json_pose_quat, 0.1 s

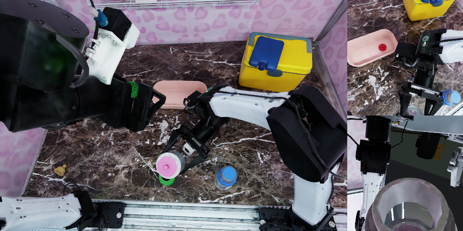R 139 40 151, -70 70 -18, -68 -72 -15, 66. L 195 85 408, 55 -47 -70, -51 -84 16, 91. Camera -4 -8 699, 46 9 -88, 4 -100 -8
{"right": {"position": [0.139, 0.040, 0.151], "rotation": [0.292, -0.729, 0.238, 0.572], "gripper": 0.066}, "left": {"position": [0.195, 0.085, 0.408], "rotation": [0.175, 0.894, -0.219, 0.349], "gripper": 0.091}}

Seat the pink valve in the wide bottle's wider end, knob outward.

{"right": {"gripper": 0.024}, "left": {"position": [0.226, 0.077, 0.408], "rotation": [0.171, 0.897, -0.225, 0.341], "gripper": 0.093}}
